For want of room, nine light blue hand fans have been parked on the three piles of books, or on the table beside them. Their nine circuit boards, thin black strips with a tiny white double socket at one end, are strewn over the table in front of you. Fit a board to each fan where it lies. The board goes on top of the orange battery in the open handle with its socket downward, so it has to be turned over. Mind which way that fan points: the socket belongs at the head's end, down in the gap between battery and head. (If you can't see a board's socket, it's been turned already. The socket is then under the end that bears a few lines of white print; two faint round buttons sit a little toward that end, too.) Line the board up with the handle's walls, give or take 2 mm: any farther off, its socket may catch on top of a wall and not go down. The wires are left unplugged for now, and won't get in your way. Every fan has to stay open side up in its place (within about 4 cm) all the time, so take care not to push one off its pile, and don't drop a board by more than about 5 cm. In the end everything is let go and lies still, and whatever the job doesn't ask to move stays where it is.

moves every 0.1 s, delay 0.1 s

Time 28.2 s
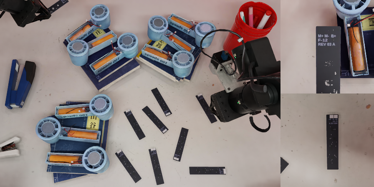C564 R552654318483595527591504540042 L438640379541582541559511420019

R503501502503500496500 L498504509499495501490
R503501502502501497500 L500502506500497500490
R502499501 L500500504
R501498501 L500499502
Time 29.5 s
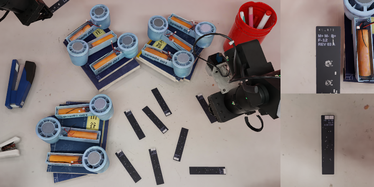C564 R552659319488596525591500541042 L441642380539583540563508423019

R498526509495500498500 L522525479486498499490
R498520507497500499500 L514527486486497499490
R499517505497500499500 L509527490487497500490
R499518503497500499500 L508526493488497500490
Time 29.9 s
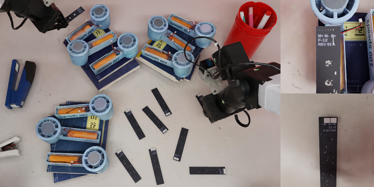C564 R552669322491598518591501541042 L449649376540586530564497423019

R500517501496500499500 L507518495490497500490
R500514501497500499500 L509510496493498500490
R500511500497500499500 L507506496494499500490
R501510500 L505507496495499500490
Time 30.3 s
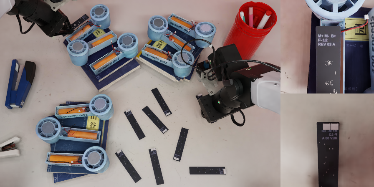C564 R551673322492599515591501541042 L452654376540588526566492425019

R501511499 L504509497496500501490
R501512499 L504510497496500501490
R501512498 L504509498497500501490
R501509498 L503506498
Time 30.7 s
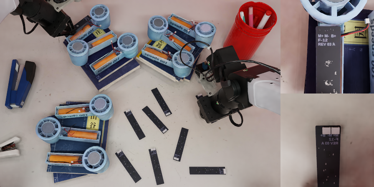C564 R551676322492599515591501541042 L453656377540588524566490425019

R501506498 L501504497
R501504498 L500502498
R501504498 L500503498
R501504498 L500502498
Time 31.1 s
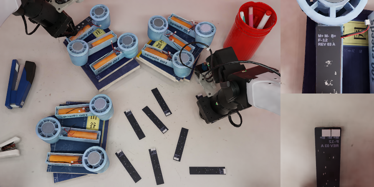C564 R551676323492599515591501541042 L453656377540588524566490426019

R501504497 L500502498
R502504497 L500502498
R502504496 L500502498
R502504496 L500502498
R502504496 L500502498
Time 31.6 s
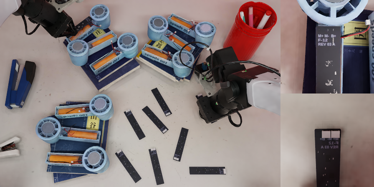C564 R551676323492598515591501541042 L453656377540588524566490426019

R502504497 L500502497
R502504497 L500502497
R501504497 L500502497
R502504497 L500502497
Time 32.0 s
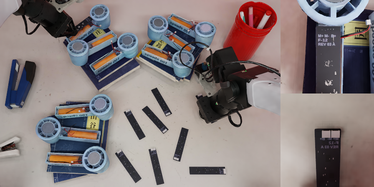C564 R551676323492598515591501541042 L453656377540589524566490426019

R502504497 L500502498
R502504497 L500502498
R502504497 L500502498
R502504497 L500502497
R501504497 L500501498
R501504496 L500501498
R501504496 L500501498
R501504497 L500501498
R501504497
R501504497
R501504496
R501504497498500499460 L500500498
R501504497498500499460 L500499497
R502504496498500499479 L500499497
R501504495498500500482 L501499498
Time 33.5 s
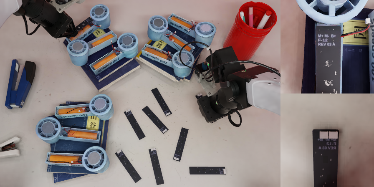C564 R551676323492598516591501540018 L454657376540589523566490426019

R501504495498500500482 L500499498
R501504495498500500482 L500499498
R501504496 L500499498
R501504495 L500499498
R501504496 L500499498
R502504495 L500499498
R502504496 L500499498
R501504496 L499499498
R501504495 L499499498
R501504495 L499499498
R501504496 L499499498
R501504496 L499499498
R502504496 L500498499
R502504496 L500497500
R501504495 L500496500
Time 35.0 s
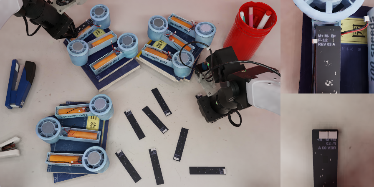C564 R551676323492598516591501540018 L454657376540589522566489426019

R501504495 L500496500
R501504495 L500496500
R502504496 L499496500
R501504496 L500496500
R501504495 L500496500
R501504495 L500496500
R502504496 L500496500
R502504496 L500496500
R501504496 L500498500500500500514
R501504495 L500500500500500500512
R501504495 L500500500500500500510
R501504496
R501504495
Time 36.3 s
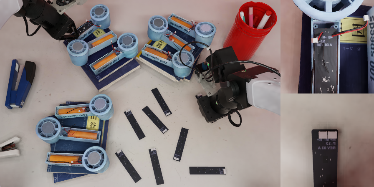C564 R551676323492598516591501540018 L454657376540589522566489426030

R501504496
R502504496
R502504496
R501504496
R501504495
R500492500502500501490 L500491501502500500500
R498480504507500503490 L500483502504500499500
R498471504505500508490 L500471502507500499500
R498463504503501514490 L500458502510500499500
R496460502500501519490 L503454493511506495540
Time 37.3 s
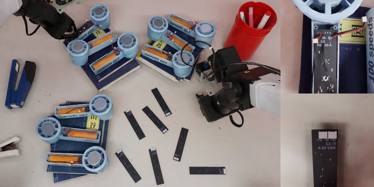C564 R551673323490598518592502540019 L454655376540589524566490425030

R493459502498500521490 L505457484512512492540
R487458499497498523490 L510468474511518489526
R483458496496497523490 L516475471512522487506
R481458493496497524490 L517478471514523486500
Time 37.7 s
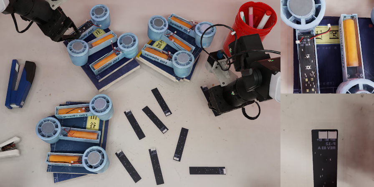C564 R552664324474595515591519536019 L456644369547584526558493419073

R480458492496497524490 L518477472516523485500
R479457491496497524490 L520475473518523484500
R477457491496497525490 L521473473520523483500
R475457490496497525490 L523474472521523483500
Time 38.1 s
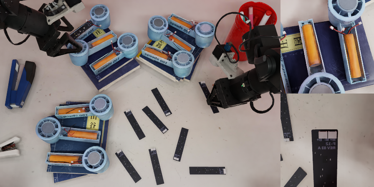C564 R548657323457590509586538533019 L461641358561576522540495408074

R474458489495497525490 L524474471521523483500
R473459488495497525490 L524475471522522482500
R471460488495497525490 L524475471523521482500
R470462487494498525490 L523476469523520481500
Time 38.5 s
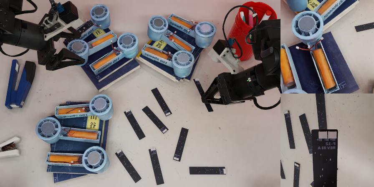C564 R542649320440580503576556531019 L466638347575563520522505403074

R470462488494498525490 L524475470524520481500
R469463488493498525490 L525474469524519481500
R469463489493498525490 L525475469524518481500
R467464489492498525490 L524475468525517480500
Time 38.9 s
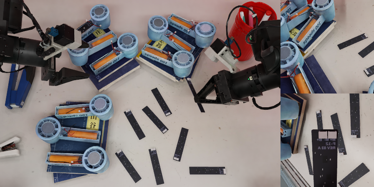C564 R536643317426567498564572527019 L472635337586548517508520402074

R466466488492498525490 L524475469525517480500
R467468488491498525490 L524475470526516480500
R468471488491498525490 L525474471526515480500
R468471489491497525490 L525475471526513479500
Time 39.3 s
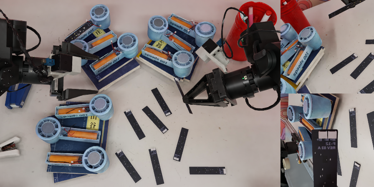C564 R527638314415552491549585520019 L479632326594531512499538408074

R468471490491497525490 L525473472526512479500
R468469491492496525490 L528473476526511479500
R469469491492496525490 L530470480527510479500
R470467492492496525490 L521472489545508484500
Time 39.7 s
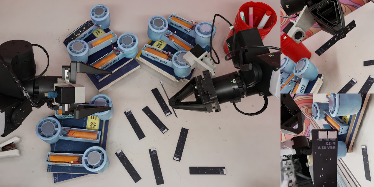C564 R519636311407534485533594510019 L487631316599513506497556417074

R470464493493496526490 L510479497561505490500
R471459494495495526490 L502483501574503494500
R472456496498494525490 L500489502577501497500
R477456497501494522490 L499496502560501498500
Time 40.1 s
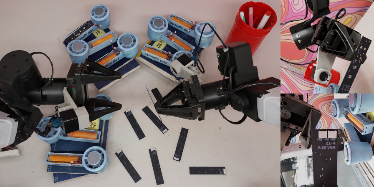C564 R511635308403517482517598496019 L492625314600502502499590457074

R480462494503493518490 L505499502539500499500
R483469491503494514490 L510501502522500500500
R487472490505495510490 L513502503511500500500
R491473493507496508490 L513502504506499500500
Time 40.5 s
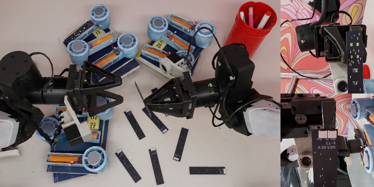C564 R505631308402504480506599491018 L493624313600501501499600494074

R494478496508498506490 L511501507504498500500
R495484497507498504490 L510498509504498499500
R495488498506499503490 L510497509503498499500
R495489499505499503490 L511497509503498499500
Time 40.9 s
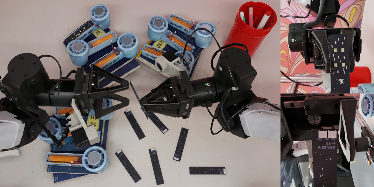C564 R503628307403501478503600493018 L496625313600501500499600496074

R496489500505500503490 L509497508503498499500
R497489500506500503490 L506496508503498499500
R498489501506500503490 L503497508503498499500
R498489501506500503490 L503497508503498499500
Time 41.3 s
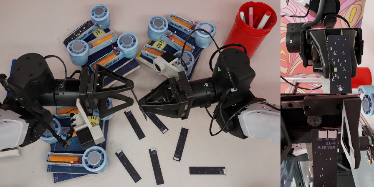C564 R502627306403501477503600493019 L498625313600501500499600496074

R498489500506500503490 L503497508503498499500
R498490500506500503490 L503496507503499499500
R498490500506500502490 L503497507503499499500
R498490500506500502490 L502497507503499499500
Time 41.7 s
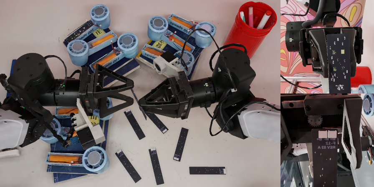C564 R502627306403501477502600493019 L498625313600501501499600496074

R498490500505500502490 L502497507
R498489500506500503490 L502497507503499499500
R498489500506500503490 L502497507503499499500
R498489500506499503490 L502497507
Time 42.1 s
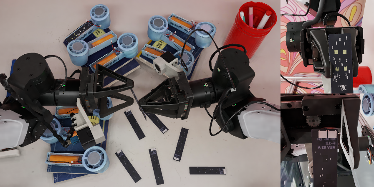C564 R502628306403501477503600493019 L498625313600501501499600496074

R499489500506499503490 L502497506503499499500
R499489500506499503490 L502497507503499499500
R498489501506500503490 L502497506
R498489501506500503490 L502497505
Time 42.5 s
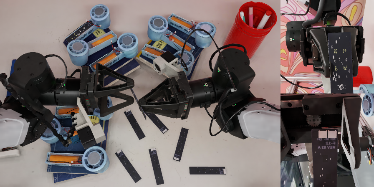C564 R502627306403501477503600493019 L499625314600501501499600497074

R498490501506500503490 L502497505
R499490500506500502490 L501498505
R499490500506499502490 L501498504
R499490500506499502490 L501498504
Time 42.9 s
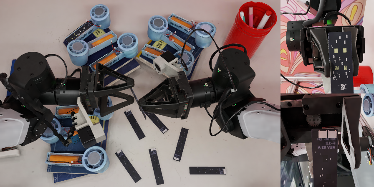C564 R502627306403501477503600493019 L499625314600501501499600497074

R499489500506499503490 L501498504
R498488501506500503490 L501498504
R498488501506500503490 L501498504
R498488501506500503490 L501498504
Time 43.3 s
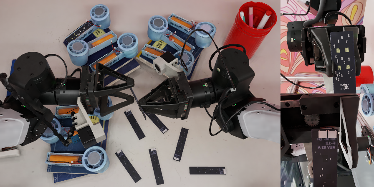C564 R502628306403501477503600493019 L499625314600501501499600498074

R498488501506500503490 L501499503
R499488501507500503490 L501499502
R499488500507500503490
R499488500507499503490
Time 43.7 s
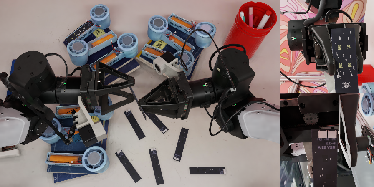C564 R502628306403501477503600492019 L499624315600501502499600499074

R499488500507499503490
R499488500507499503490
R498488501507500503490 L501503500
R498488501507500503490 L502506500
R498488501506500503490 L502507500
R499488501506500503490 L501506499
R499488500506500503490 L500503499
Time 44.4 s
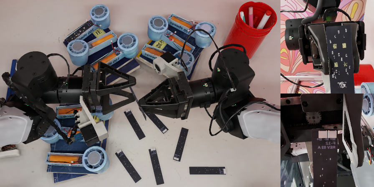C564 R502628306403501477503600493019 L500626315600501502499600499074

R499489500506500503490 L500502498
R499489500506500503490 L500502498
R499490500505499502490 L500503498
R499490500505499502490 L500503498
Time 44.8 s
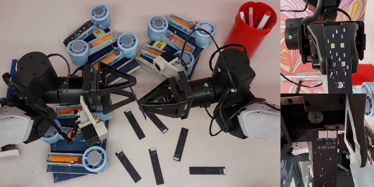C564 R502627306403501477502600494019 L500625315600500502500600499074

R499490500505500502490 L500503498
R498490501505500502490 L500503498
R498490501505500502490 L499503498
R499490500505500502490 L499503498
R499490500505500502490 L499503498
R499490500505499502490 L499503498
R499490500505499502490 L499503498
R499490500505500502490 L499503498
R498490501505500502490 L499503498
R498489501505500502490 L500503498
R499490500505500502490 L499503498
R499489500505499502490 L500502498
